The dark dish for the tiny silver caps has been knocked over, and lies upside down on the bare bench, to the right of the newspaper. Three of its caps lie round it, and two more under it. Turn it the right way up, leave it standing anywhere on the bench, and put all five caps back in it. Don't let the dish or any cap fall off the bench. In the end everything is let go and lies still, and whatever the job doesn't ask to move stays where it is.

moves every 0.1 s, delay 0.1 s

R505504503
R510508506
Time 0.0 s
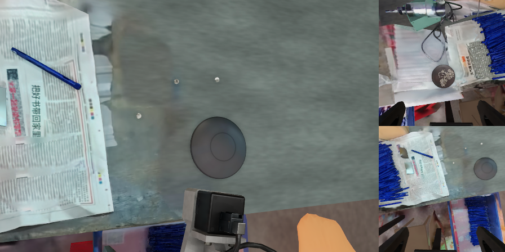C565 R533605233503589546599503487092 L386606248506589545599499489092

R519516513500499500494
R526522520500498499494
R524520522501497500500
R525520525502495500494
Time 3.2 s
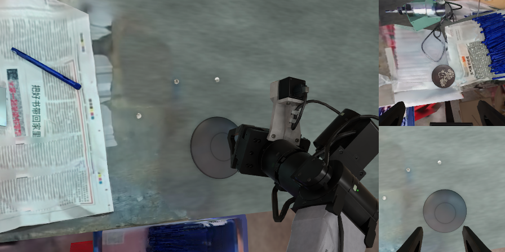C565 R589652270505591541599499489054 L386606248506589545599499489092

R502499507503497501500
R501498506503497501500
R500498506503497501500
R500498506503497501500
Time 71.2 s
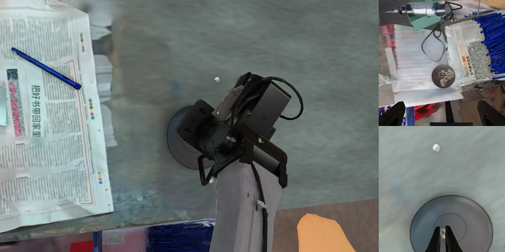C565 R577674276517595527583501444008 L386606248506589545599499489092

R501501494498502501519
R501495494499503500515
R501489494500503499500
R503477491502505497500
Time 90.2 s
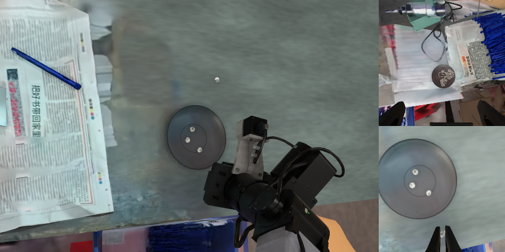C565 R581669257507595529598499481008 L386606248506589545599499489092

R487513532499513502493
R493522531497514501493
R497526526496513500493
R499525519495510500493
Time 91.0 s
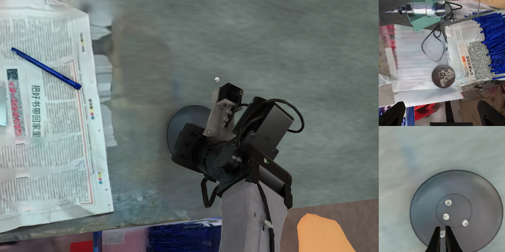C565 R573675269505596527595504469011 L386606248506589545599499489092

R508501504499503496515
R507497503500503496500
R508485504502504495500
R509472505506505494500
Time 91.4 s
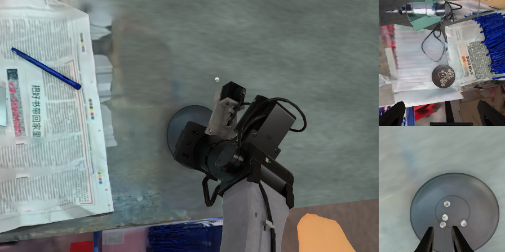C565 R573674269506596528595504468026 L386606248506589545599499489092

R515465517509507492500
R520461527512509491500
R526472539513509490500
R530480548513509490500
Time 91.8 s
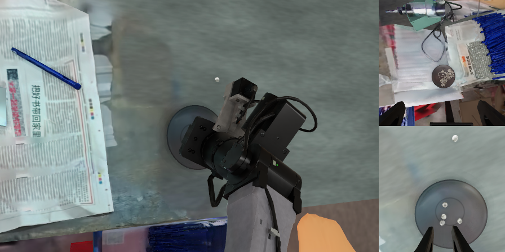C565 R575666273510593535593504463026 L386606248506589545599499489092

R531491550512509490500
R532505550510509491500
R531512547508509492500
R530510546509509492500
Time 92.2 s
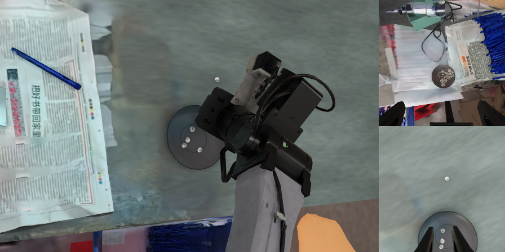C565 R582664286517589543591503458026 L386606248506589545599499489092

R528511541508508492500
R524513534507507493500
R521516529505507494500
R518516524504506495500
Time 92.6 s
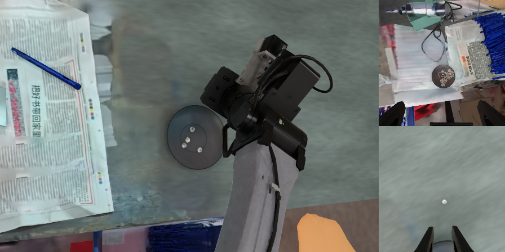C565 R587667295521586547589503454026 L386606248506589545599499489092

R515515519503505495500
R512514515502504495500
R511513513502504495500
R511513513502503495500
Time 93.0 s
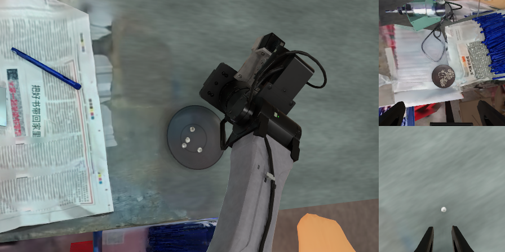C565 R588671296521586546588503453026 L386606248506589545599499489092

R511514513502503495500
R511515513502503495500
R511515513502503495500
R511511513502503495500
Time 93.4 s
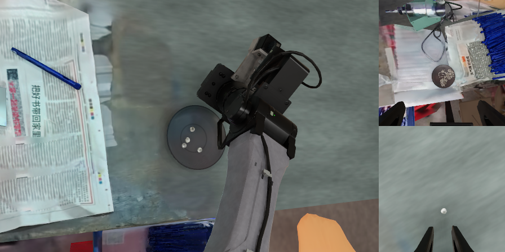C565 R588673297521587545588503453026 L386606248506589545599499489092

R511508513503503495500
R511505513503503495500
R510505512503503495500
R510505512503503495500
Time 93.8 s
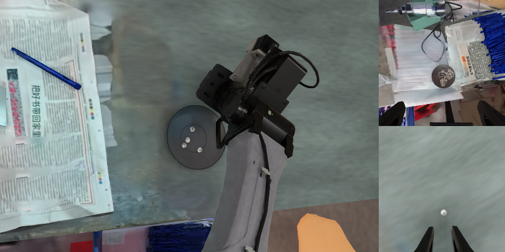C565 R588674297521587545588503453026 L386606248506589545599499489092

R510505512503503495500
R509505510502503496500
R506503506501502497500
R504500503
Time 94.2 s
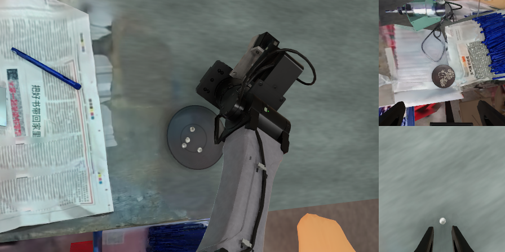C565 R589676299524585546587501451026 L386606248506589545599499489092

R502498501
R501498501
hold
hold
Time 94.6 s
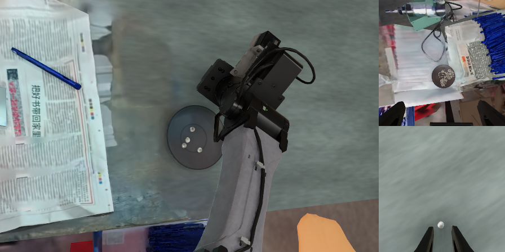C565 R590676300526585546587500450026 L386606248506589545599499489092

hold
R499501499
R499502499
R499502499
R499502499
R499502499
R498505499
R498508500
R497511500498499501500
R497512500
R498511501
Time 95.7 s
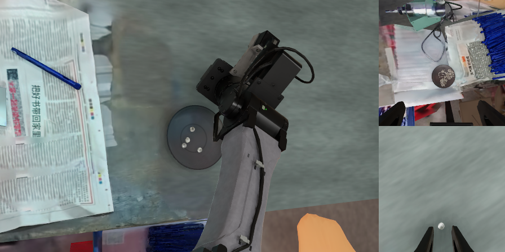C565 R590678300526585546587500450026 L386606248506589545599499489092

R499509500
R500506500
R500505500
R500505500
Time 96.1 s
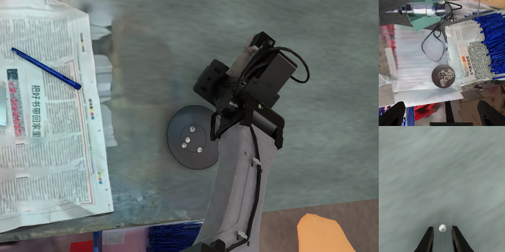C565 R590679300526585545587500450026 L386606248506589545599499489092

R500505500
R499505500
R499505499
R499505499
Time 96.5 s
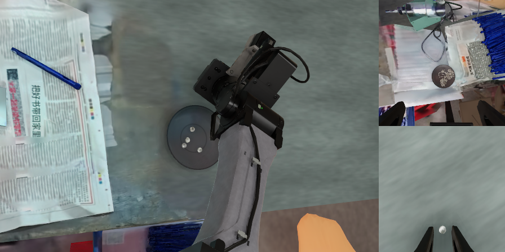C565 R590679301526585546587500450026 L386606248506589545599499489092

R498505498
R498505498
R498505497
R498505497
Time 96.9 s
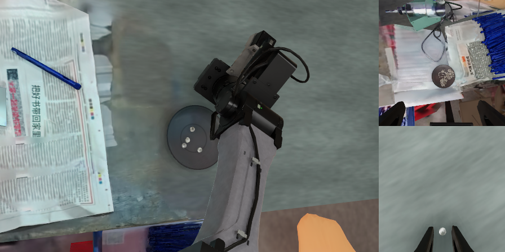C565 R590679301526585547587500450026 L386606248506589545599499489092

R498505497
R497505496497500502500
R497505496497500502500
R498504496497500502475
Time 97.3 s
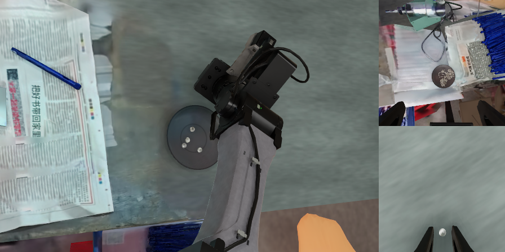C565 R591679301527584547587500450026 L386606248506589545599499489092

R498504496497500502475
R499504495497500501491
R500505495498500501493
R500503496498500501493
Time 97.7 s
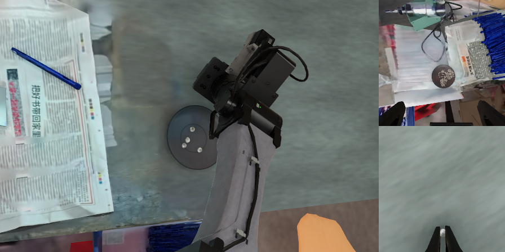C565 R590679302526585547587501451008 L386606248506589545599499489092

R501503496498500501493
R501502497
R500501497
R500493497500500500493
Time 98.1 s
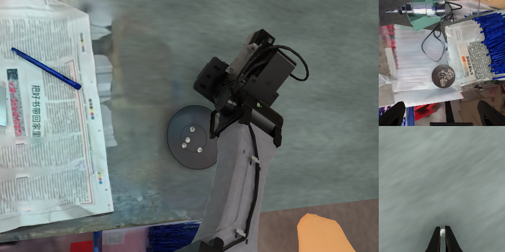C565 R590679302526585546587500451008 L386606248506589545599499489092

R501486497501500499493
R500474497503500498493
R500462497505500497493
R501463497505500497493
R502463500505500497493
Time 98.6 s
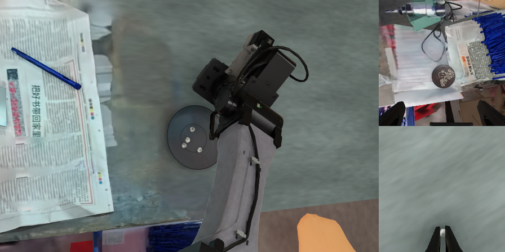C565 R589679300525586545587500451008 L386606248506589545599499489092

R504464503506500496493
R504464503506500496493
R504464504506500496493
R504464503506500496493
R505464505507500496493
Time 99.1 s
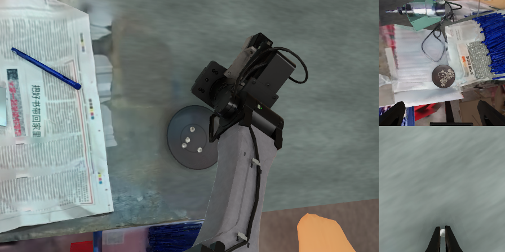C565 R588679298524587543587501451008 L386606248506589545599499489092

R506465507507500496493
R507469509507500496493
R506480508506500497493
R504491507504500498493
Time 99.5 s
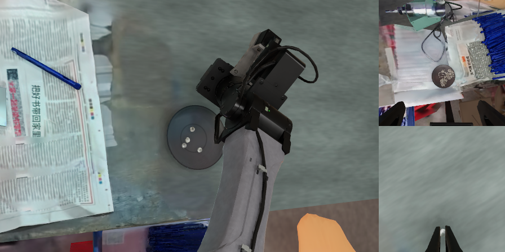C565 R588671299526585547587501451008 L386606248506589545599499489092

R504496506503500498493
R503497506503500498493
R503497505
R502498503
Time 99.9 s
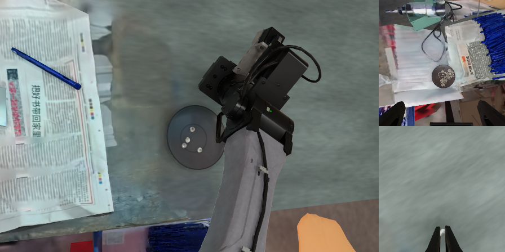C565 R589670300527583548587500451008 L386606248506589545599499489092

hold
hold
hold
R500502499
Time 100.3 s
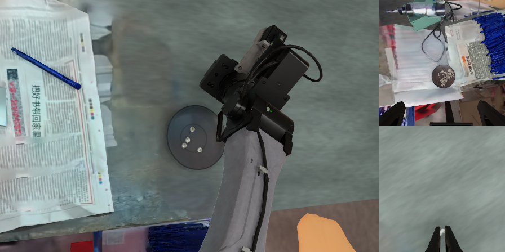C565 R589670301527582550587500451008 L386606248506589545599499489092

R500502499
R500502499
R499502499
R500502499
R500502499
R500502499
R497497493497500501493
R495491488496500502493
R490487474493500504493
R485482462491500505493
R485484460491500506493
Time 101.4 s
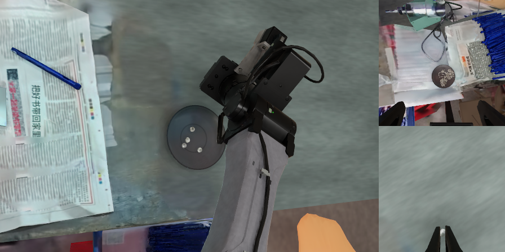C565 R587667297526585547587500451008 L386606248506589545599499489092

R487494457490501506493
R487507454489501507493
R484517449487500508493
R483525452486499509493
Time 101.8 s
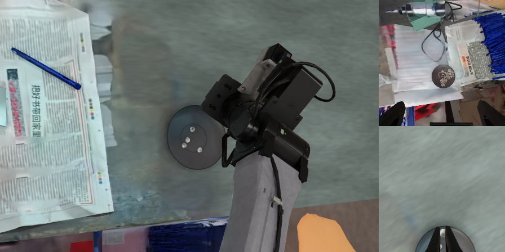C565 R585663287524588541587500450008 L386606248506589545599499489092

R484528457487499508493
R488522471490499507493
R489521478492499506493
R492518485493499505493
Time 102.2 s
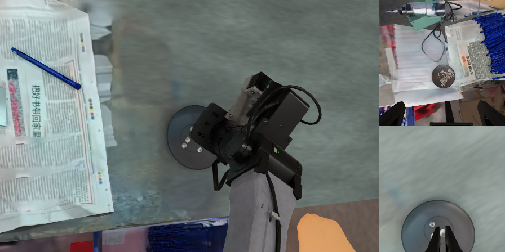C565 R582670276519593532587499450008 L386606248506589545599499489092

R492516486494499505493
R494513489495500505493
R494512489495500505519
R494511489495500504519
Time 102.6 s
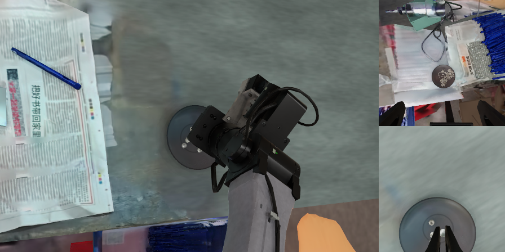C565 R581671275518593531587499451010 L386606248506589545599499489092

R494505490496500504515
R493500490497500503500
R492486489500500502506
R490473488502500500506
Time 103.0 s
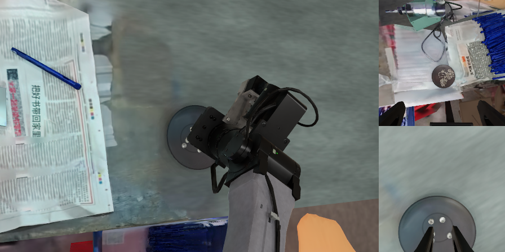C565 R581672274518594530587499451029 L386606248506589545599499489092

R486458484505500499521
R482452482506500498518
R479459481505500499524
R479469482503500500515
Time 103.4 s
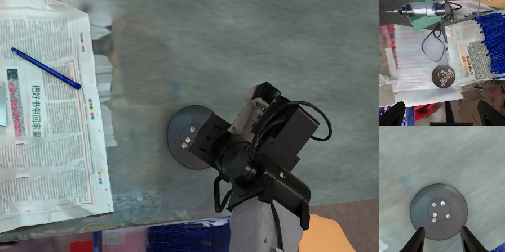C565 R578657269522591536587499451056 L386606248506589545599499489092

R484486487500501501508
R488499492498500503500
R490505496498500503500
R490507496497500503500
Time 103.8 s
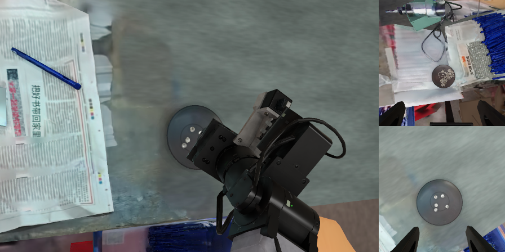C565 R576652266523589539587499451064 L386606248506589545599499489092

R491507497498500503500
R492505498498500503500
R492504498498500503500
R493503499
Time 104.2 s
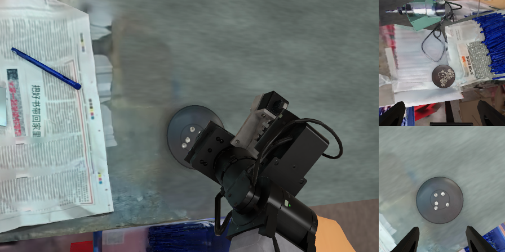C565 R575653266522590537587499451064 L386606248506589545599499489092

R496502500
hold
hold
hold
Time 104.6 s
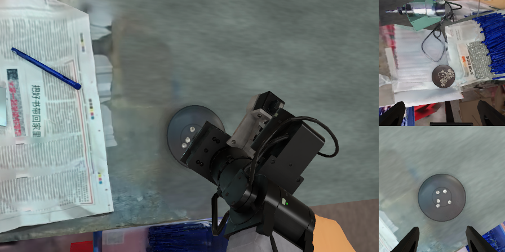C565 R574653265521591536587500451064 L386606248506589545599499489092

hold
hold
hold
hold
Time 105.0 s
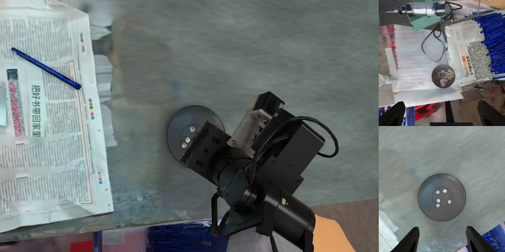C565 R574653265521591536587500450064 L386606248506589545599499489092

hold
hold
hold
hold
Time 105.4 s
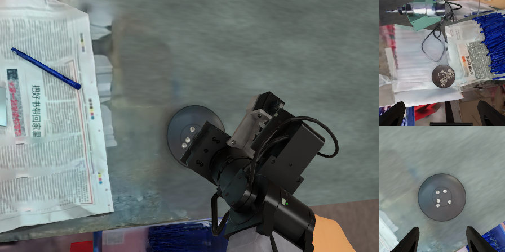C565 R574653265521591536587500450064 L386606248506589545599499489092

hold
hold
hold
hold
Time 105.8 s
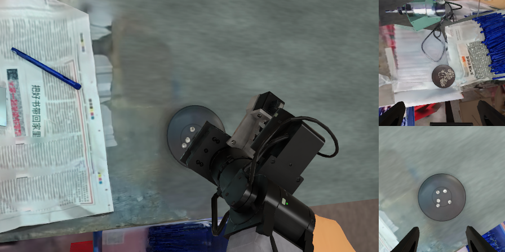C565 R574653265521591536587500450064 L386606248506589545599499489092

done
